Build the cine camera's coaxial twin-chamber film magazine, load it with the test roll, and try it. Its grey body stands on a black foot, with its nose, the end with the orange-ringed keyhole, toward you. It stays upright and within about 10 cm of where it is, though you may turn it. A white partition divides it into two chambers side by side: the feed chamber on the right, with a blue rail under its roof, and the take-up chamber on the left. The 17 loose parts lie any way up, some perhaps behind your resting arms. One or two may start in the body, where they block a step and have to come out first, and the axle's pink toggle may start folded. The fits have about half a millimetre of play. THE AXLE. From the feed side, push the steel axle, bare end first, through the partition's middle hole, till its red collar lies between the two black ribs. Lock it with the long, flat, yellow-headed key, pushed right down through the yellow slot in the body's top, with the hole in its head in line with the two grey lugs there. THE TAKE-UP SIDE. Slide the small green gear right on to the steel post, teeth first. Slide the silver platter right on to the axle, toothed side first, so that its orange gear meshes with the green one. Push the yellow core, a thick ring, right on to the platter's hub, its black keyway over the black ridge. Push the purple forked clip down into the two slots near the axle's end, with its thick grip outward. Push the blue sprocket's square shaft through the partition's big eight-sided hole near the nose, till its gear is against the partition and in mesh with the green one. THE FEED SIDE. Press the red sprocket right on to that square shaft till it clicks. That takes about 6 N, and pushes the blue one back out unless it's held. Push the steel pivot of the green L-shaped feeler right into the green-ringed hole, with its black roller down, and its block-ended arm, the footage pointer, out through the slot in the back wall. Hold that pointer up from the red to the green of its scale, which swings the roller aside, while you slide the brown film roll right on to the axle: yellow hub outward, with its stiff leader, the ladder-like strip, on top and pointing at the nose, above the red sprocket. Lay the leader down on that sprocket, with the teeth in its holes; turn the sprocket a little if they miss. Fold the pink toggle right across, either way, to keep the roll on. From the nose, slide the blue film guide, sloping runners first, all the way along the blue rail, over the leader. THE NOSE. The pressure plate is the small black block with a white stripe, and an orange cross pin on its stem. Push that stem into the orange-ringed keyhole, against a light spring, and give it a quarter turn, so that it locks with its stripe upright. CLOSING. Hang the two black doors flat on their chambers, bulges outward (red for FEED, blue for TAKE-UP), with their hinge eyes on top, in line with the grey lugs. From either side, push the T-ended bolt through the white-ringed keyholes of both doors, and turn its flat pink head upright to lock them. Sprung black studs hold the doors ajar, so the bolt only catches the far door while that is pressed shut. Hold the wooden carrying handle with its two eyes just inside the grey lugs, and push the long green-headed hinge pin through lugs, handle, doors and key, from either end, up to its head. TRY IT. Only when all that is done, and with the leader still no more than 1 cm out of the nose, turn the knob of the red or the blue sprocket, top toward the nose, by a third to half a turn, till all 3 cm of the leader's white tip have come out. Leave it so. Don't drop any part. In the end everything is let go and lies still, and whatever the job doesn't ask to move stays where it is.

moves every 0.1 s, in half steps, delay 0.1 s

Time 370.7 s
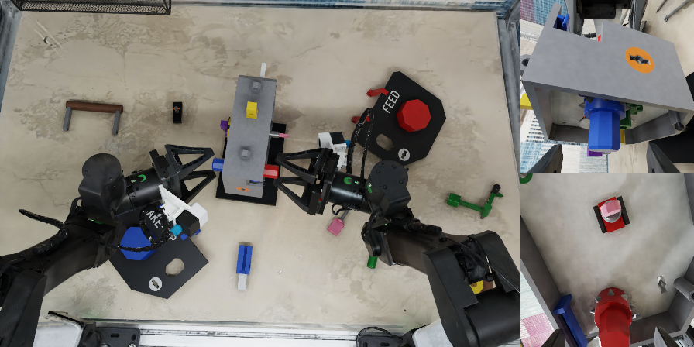C572 R507712314405507531496595468067 L477714318589516542499594467059

R518502480 L485492486
R516502479 L485492488
R511502482 L490492491
R507504483 L496492493506504502500
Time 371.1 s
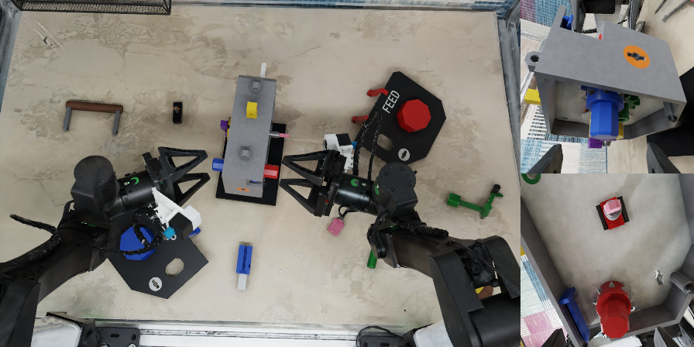C572 R510712313405507531496595468067 L475713317589516542499594466059

R502504486 L500494494506502502500
R502504486 L499494496
R502504486 L499494496
R502504486 L501492498
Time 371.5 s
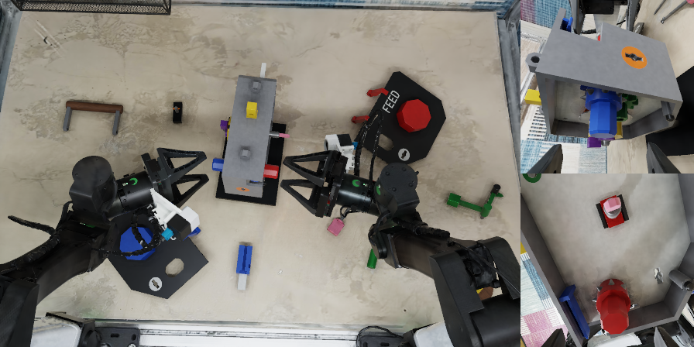C572 R510712313405507531496595468067 L475714316590516541499594467059

R501502490 L501492498
R500502494
hold
hold
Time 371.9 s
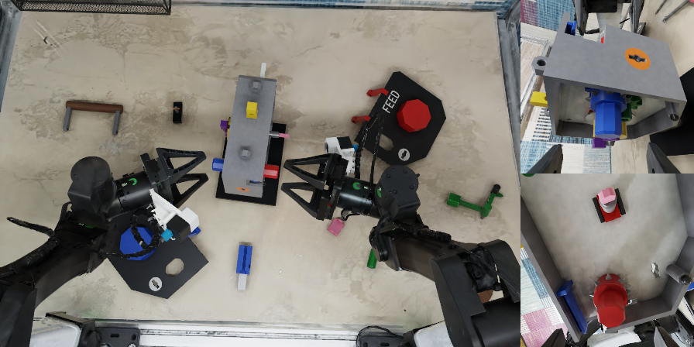C572 R510713312405507530497595468067 L475712316590515541498595469059

hold
hold
hold
R510504525491510495500
R521510553479522492500
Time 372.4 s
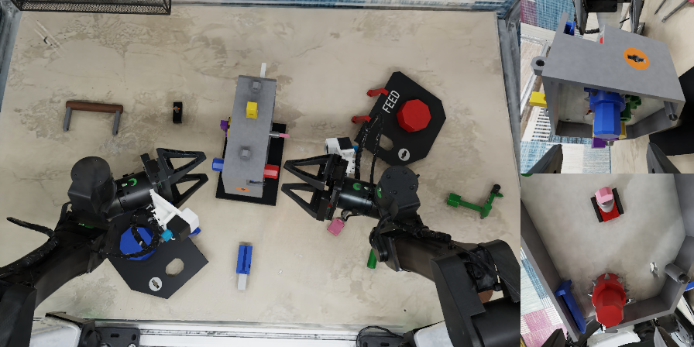C572 R510713312405508530497594467067 L475713316590515541498595469059

R532514573470532488500
R539514585466538487500
R547518579461540483500
R551526572457540482500
